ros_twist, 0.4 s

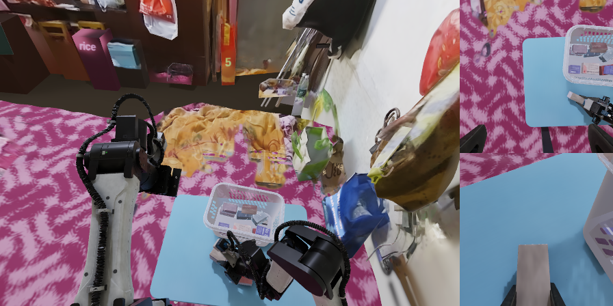R 227 91 53, 36 70 -61, 89 -46 0, 26. L 277 269 403, 44 -2 -90, -3 -100 1, 94. Camera -81 64 934, 68 4 -73, 10 -99 3

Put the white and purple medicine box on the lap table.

right_twist: {linear: {x: 0.001, y: -0.001, z: 0.000}, angular: {x: 0.00, y: 0.01, z: 0.00}}
right_gripper: {position: 0.023}
left_twist: {linear: {x: 0.000, y: 0.000, z: 0.000}, angular: {x: 0.00, y: 0.00, z: 0.00}}
left_gripper: {position: 0.094}
